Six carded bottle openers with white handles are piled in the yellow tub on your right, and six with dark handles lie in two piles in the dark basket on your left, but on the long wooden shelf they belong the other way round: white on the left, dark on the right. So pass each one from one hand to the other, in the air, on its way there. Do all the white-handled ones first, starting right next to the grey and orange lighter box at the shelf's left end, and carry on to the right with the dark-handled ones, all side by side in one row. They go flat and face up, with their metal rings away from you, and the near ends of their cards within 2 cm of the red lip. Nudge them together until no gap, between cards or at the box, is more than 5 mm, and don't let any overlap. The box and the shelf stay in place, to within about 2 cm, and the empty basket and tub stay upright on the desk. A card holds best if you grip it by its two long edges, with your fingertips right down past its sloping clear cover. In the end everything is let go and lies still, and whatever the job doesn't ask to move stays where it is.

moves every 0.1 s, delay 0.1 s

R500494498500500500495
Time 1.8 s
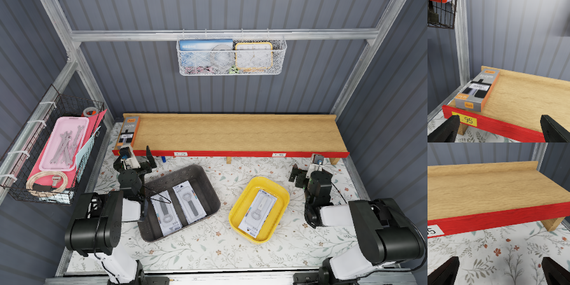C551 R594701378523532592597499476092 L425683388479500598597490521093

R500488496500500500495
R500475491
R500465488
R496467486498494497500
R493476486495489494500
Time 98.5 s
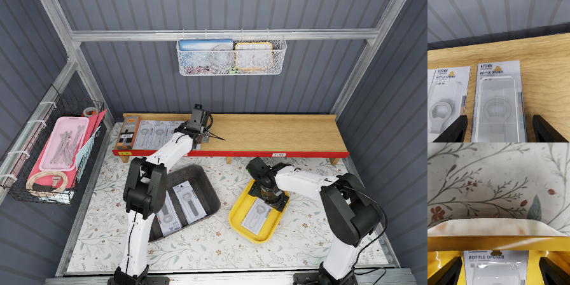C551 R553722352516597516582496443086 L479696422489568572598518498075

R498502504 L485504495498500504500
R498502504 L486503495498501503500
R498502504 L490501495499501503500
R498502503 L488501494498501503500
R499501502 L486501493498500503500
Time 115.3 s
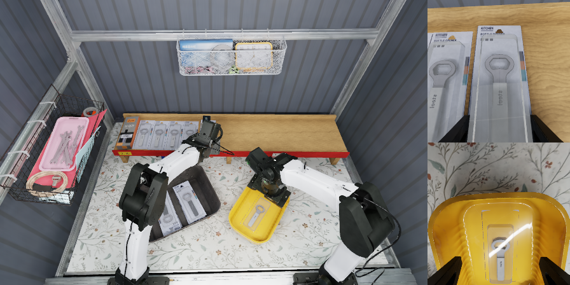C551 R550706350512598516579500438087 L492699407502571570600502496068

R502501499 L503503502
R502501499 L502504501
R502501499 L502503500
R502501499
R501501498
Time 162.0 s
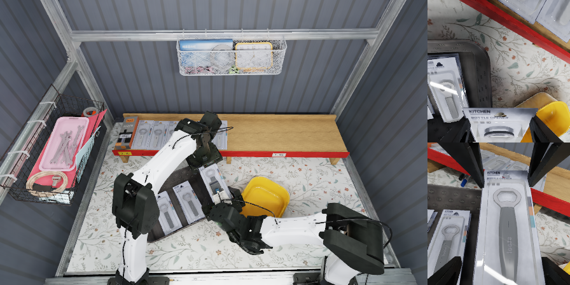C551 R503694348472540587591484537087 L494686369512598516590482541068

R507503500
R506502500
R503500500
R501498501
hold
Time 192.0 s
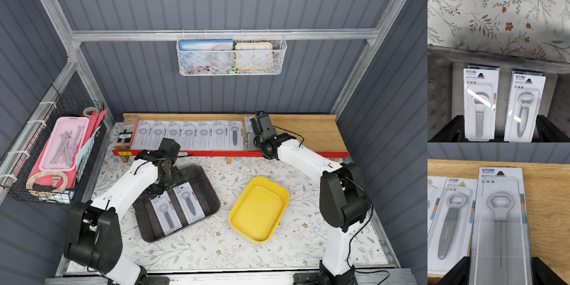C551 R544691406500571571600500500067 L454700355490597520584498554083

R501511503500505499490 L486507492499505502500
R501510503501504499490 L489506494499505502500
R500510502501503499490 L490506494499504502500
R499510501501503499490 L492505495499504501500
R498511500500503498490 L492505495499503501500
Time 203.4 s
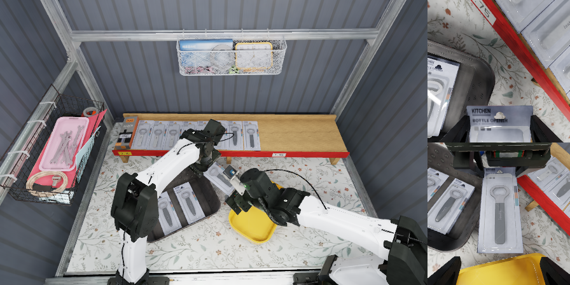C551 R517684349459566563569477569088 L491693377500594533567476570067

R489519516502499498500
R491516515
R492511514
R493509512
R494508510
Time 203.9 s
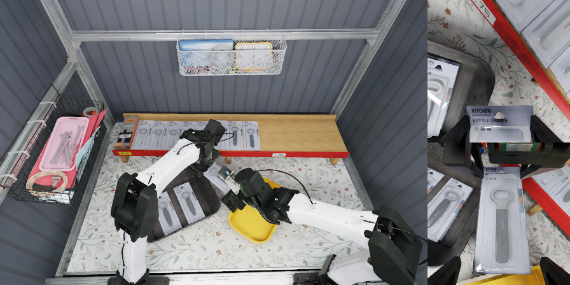C551 R514690353459565564568475569088 L491693377500594533567476570067

R493507510
R492507510
R492507511
R493504509
R493500508
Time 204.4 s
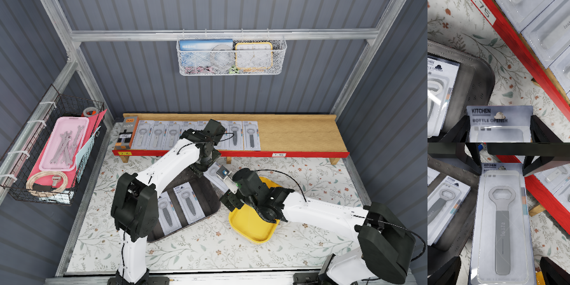C551 R513693355460566564567474569088 L491693377500594533567476570067

R493498507
R494498506
R494498506
R494499506
R495499505
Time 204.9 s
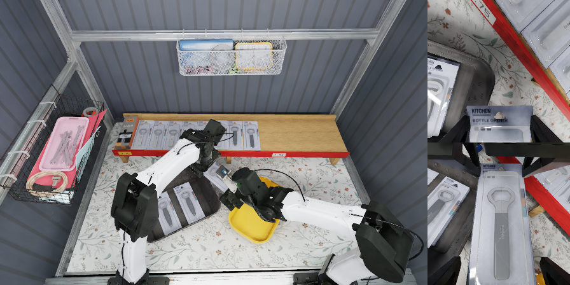C551 R513693356460565564568474569088 L491693377500594533567476570067

R496499502
hold
hold
hold
hold
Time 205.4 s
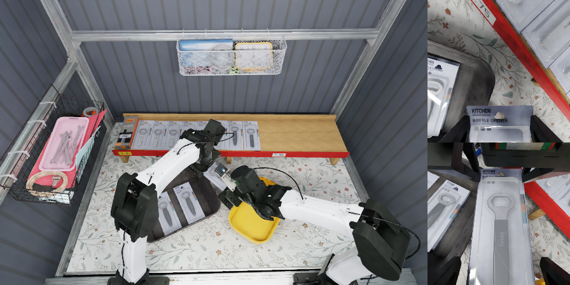C551 R511692357459565564567474569088 L491693377500594533567476570067

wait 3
R500500500500500500466
R500501500500500500466
R501501500500500500481
R500501499500500500488
R500501499500500500488
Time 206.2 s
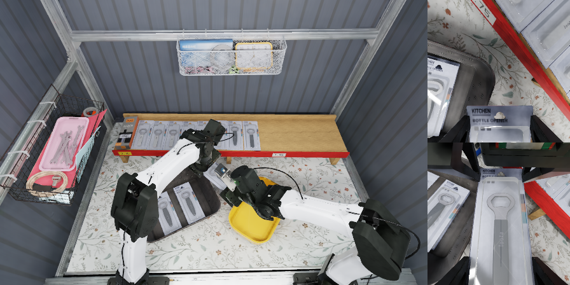C551 R511692357459565564567474569067 L491693377500594533567476570067

R500501500500500500488
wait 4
L500500500500500500517
L500499500500500500517
L499497499500500500513
L499494498
R503498502500501501490 L498490497
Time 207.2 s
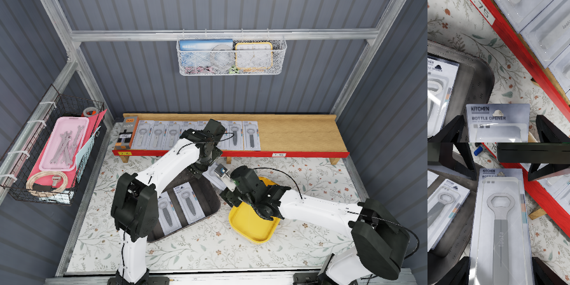C551 R511693357459565564567474569067 L491693377500594533567476570083

R506497505500502501490 L496486495
R517496515499506502490 L495485494
R526494523499509503490 L494486492
R533492529499512504490 L493489491498501501500
R533490530499513504490 L492491491498501502500
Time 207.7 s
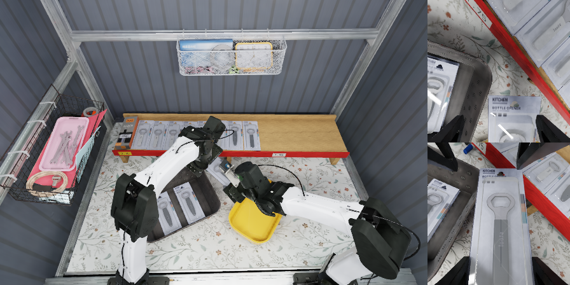C551 R517693362463566566572476565067 L491689377500594533567475570083

R532488529498514505490 L491492491
R531486530498515506490 L489492491499503502500
R531486530498516507490 L488493491499503502500
R530490528497516506490 L487494490499504502500
R531494527496517506490 L484497487498505503500
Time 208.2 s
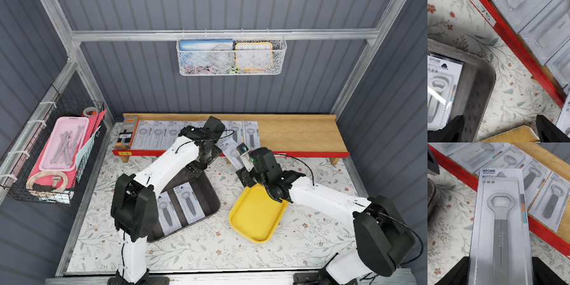C551 R530689375472564572584480550067 L490690375499595531569478569083

R532496527495518506490 L481499487498506503500
R530495525495517506490 L481499488498505503500
R531494526495517506490 L480500489498506504500
R532494526495517505490 L481501489498507504500
R531495525496517505490 L481502489498508504500
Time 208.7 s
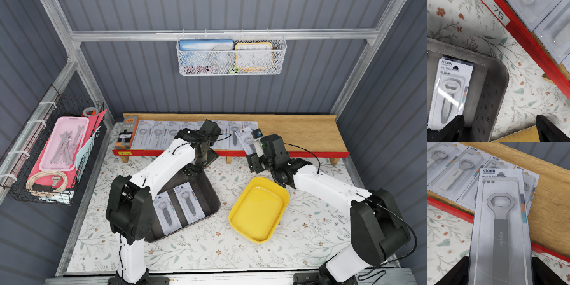C551 R543687386483565575594488532067 L486692372497596528573483566083

R533497525495517505490 L480503489498508504500
R534498525495517505490 L479503489498509505500
R532498524496516504490 L480502489498509505500
R532500525496516504490 L479504488498510505500
R532502525496515504490 L477506488498511506500
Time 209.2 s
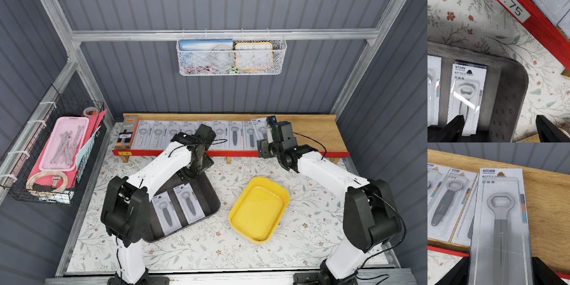C551 R555686398494566575599495513067 L481696369494597524579490560083

R524502517496512503490 L481503490499508504500
R520507513497510502490 L482502491499508504500
R514510511497509502490 L481502491499508504500
R509516509497508501490 L479504489499508505500
R505518507498507501490 L479504490499508505500
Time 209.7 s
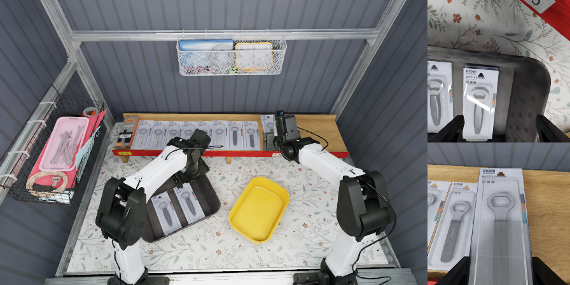C551 R562689405500568573600499501067 L476700365492598521585496552083

R504514504499506500490 L483502492500506504500
R502510504501505500490 L485500494500505503500
R501509502501504500490 L486498495501504503500
R500511501501504500490 L486498495501503503500
R501513499500503500490 L486497495501503503500
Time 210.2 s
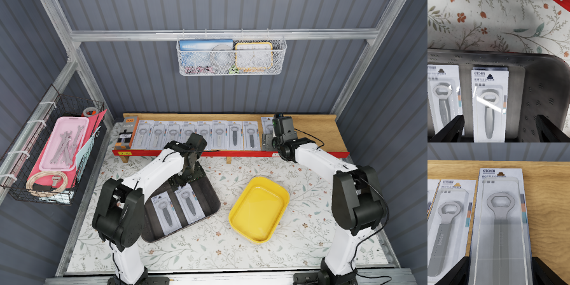C551 R562693407502569572600500497067 L473703363491598519588499547083

R500514498 L487497495501502503500
R498514498 L487497495501502503500
R497513498 L487497495501502503500
R498511498 L487496495501501503500
R499508497 L488495496
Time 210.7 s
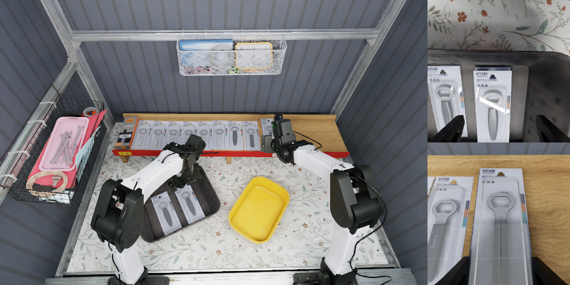C551 R562697407502569573600501497067 L472704363490598518589500545083

R500506497 L489494497
R500505497 L489494497
R500506497 L489494497
R500506497 L491495497
R500506497 L494497498
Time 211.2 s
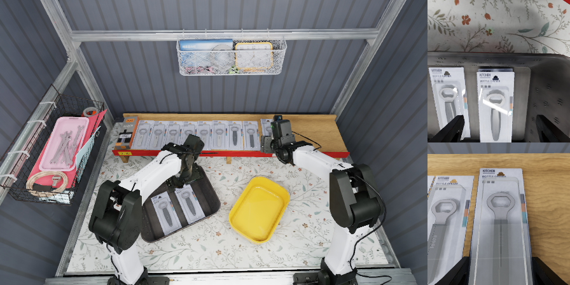C551 R562697407502569573600501496067 L470703362490597520589500545083

R500504498 L497500498
R500502499 L498502498
L499502498
hold
hold
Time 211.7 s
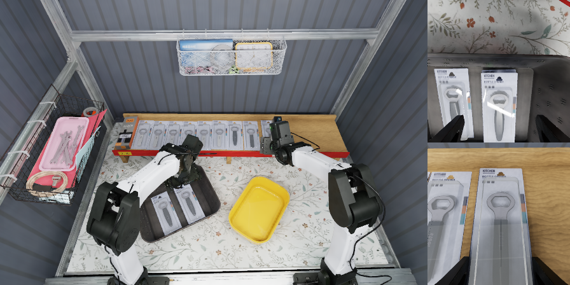C551 R562698407504569572600500495067 L469703362488597520590501545083

hold
R500500500500500500514 L500503501
R500500500500500500509 L499507502
R501496502500500503506 L497516504
R502492505500501506500 L497524507
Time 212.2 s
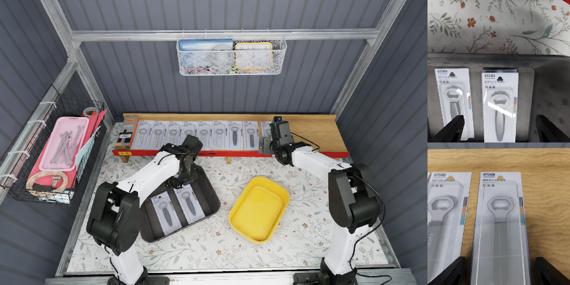C551 R562698407504569572600500495077 L469703362488597520589502545083

R503490512500500510500 L498531509
R504488518500500514500 L500536512
R507490526500500515500 L502537511
R507493528499500515500 L502534511
R503498524498499512500 L503528511
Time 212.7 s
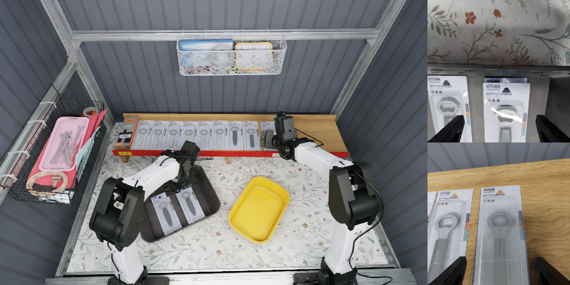C551 R563696413497567574599511493076 L466713363487597519589503545083

R500500519498498509500 L503525510
R496500511498498505500 L503522508
R493499506498498503500 L503520506
R491498503498499502500 L503516505
R491497501 L503513504
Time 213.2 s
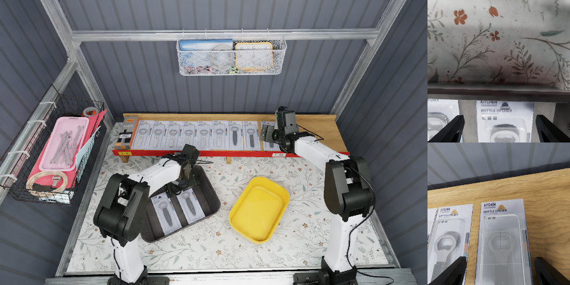C551 R562696419492567574598519493076 L466719365487597520589502545083

R491497501 L503511502
R490498500 L503510501
R491499500 L502511500
R493500500 L502509500
R493500499 L502505500
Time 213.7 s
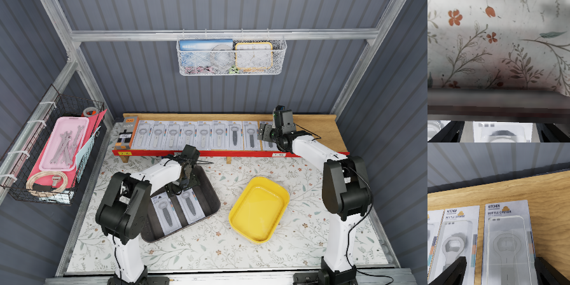C551 R560696420492567574598520493076 L466721366487597520589502545083

R492500500 L502502500
R494501499
R495501499
R497501499
R498501499
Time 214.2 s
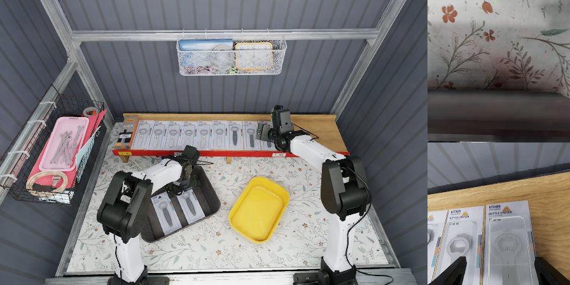C551 R558695420492567574598520493076 L467722366488597520589502545083

R498501499
R498501499
R498501499
R498501499
R498501499
R498501499
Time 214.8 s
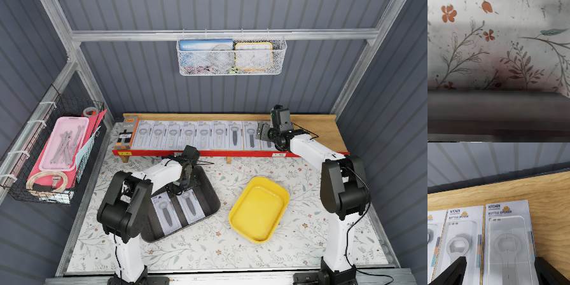C551 R558695420492568573598519493076 L467722366488597520589502545083

hold
R503497499500499501513 L500500500500501500471
R507494499500499501513 L500500500500501500471
R511483500500500500508 L500500500500501500484
R514470501 L500500500500500500487
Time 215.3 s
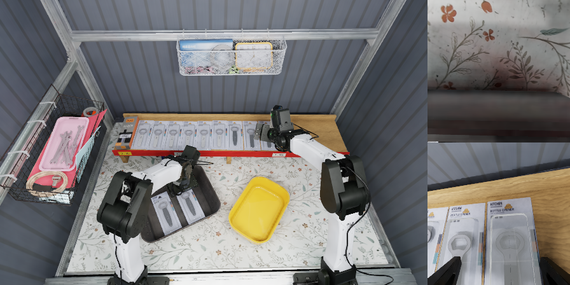C551 R557696419490569572598520494088 L467722366488597520590502544067

R513461500502499499500 L500497500500500500487
R513456499503498498500 L500494500500500500487
R509458489504496497500 L500483500
R504457481505494496500 L500472501
R497458471507492495500 L500459502
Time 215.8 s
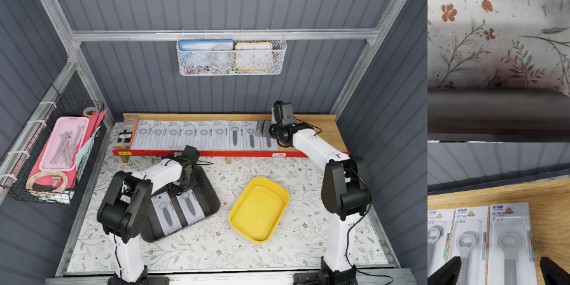C551 R558689419489571570598519496088 L467722365488598519590503544067

R492466462507490494500 L502448504
R491477466505491494500 L501451503503500498490
R486484466506489494500 L501457501503499498490
R487486466507488493500 L500465498
R486488460507487493500 L500467498502498498490
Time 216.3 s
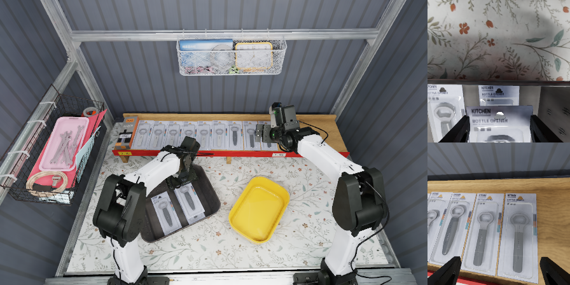C551 R553683406484570570599514508088 L467711366488598519590503544067

R483482461509486493500 L503466501503497497490
R482478464511485493500 L505465503505496496490
R483480464512485493500 L506465504506494495490
R484484464512485492500 L509468504506493495490
R485486464511485492500 L511469504506493495490
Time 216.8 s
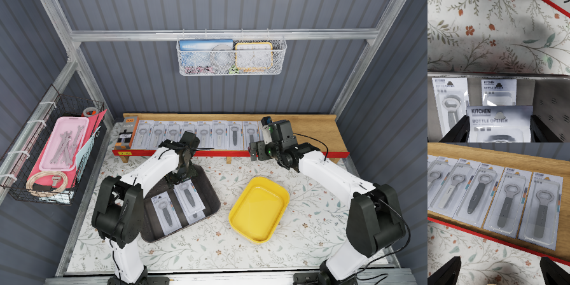C551 R544683389476570567596506527088 L467705366489598518589502546067

R485486466511486492500 L513470505506493495490
R486486466511487492500 L516472506506493494490
R486487465511487492500 L519474506506493494490
R486488464511487493500 L520477506506492494490
R486489464510487493500 L522481507506491493490
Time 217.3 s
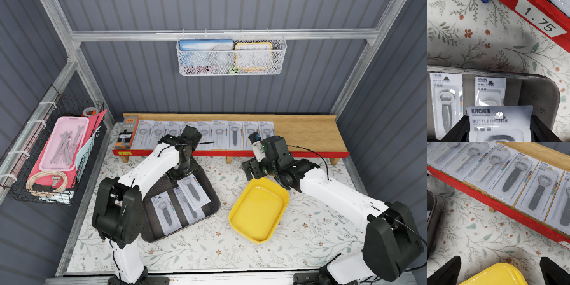C551 R535683373469569565588495547088 L470698369491597522585496553067

R487490464510488493500 L524484507505491493490
R487491464510488493500 L525486508505491493490
R495493476508493495500 L520489507504493495490
R495495478507494495500 L522491508504492494490
R496498480506495495500 L523491509505491494490
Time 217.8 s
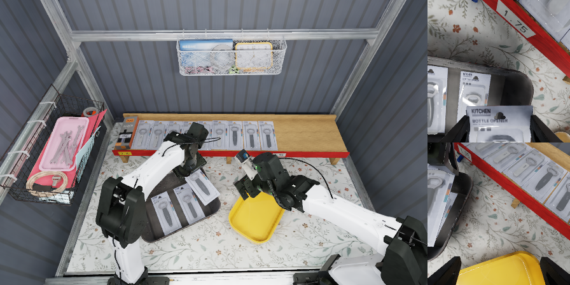C551 R526682359462567563578486562088 L477695371495597526580489559067

R493500476506494495500 L525491510505491494490
R497499480505496496500 L523491508505492494490
R499499487505498496500 L521490510505492494490
R501499491505499497500 L520490510505493495490
R501500493505499497500 L521490511506494495490
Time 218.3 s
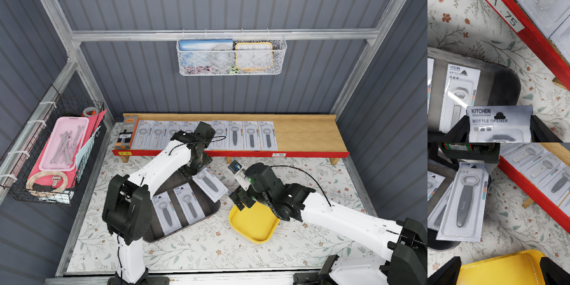C551 R520683351459567562571481568088 L483695373497596527574484566067

R501501494504499498500 L520491509505495495490
R501500496504499498500 L517492508505495496490
R503500498504500499500 L514491508505496497490
R502502501504500499500 L514491508505496497490
R502504503504500499500 L514490509505497497490
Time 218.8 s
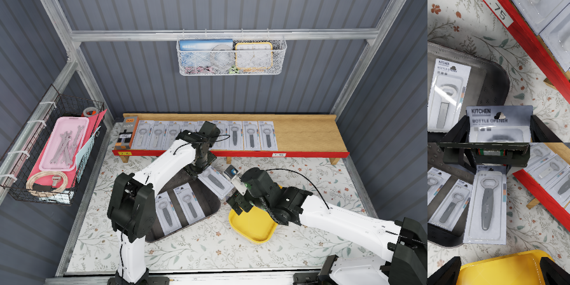C551 R518684348459568561569479570088 L487696374498596528570481569067

R499504505504500499500 L515490510505496497490
R500503505504500499500 L513490508505497497490
R501501504504500499500 L511490506504498498490
R502497504505500500500 L508491505504498498490
R502496504505501501500 L507491505504499499490
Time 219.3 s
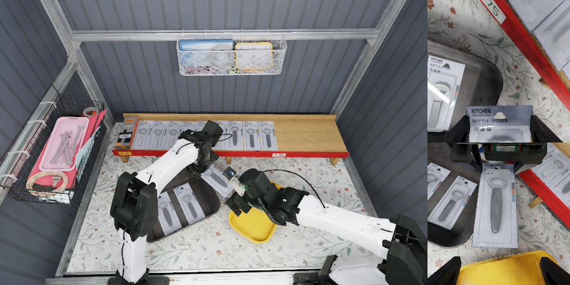C551 R517686348459569560568479570088 L489695376499596529569479570067

R502496504505501501500 L507491505504499499490
R503497504504501501500 L507491505504499499490
R503497503503501500500 L506492504503499499490
R502496502 L503495503
R502495502 L501498502
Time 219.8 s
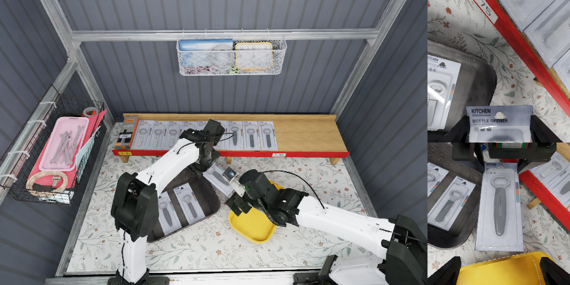C551 R518686348460567562568477570088 L491693376500595532568477570067

R501496501
R501497500
R501498500
hold
hold
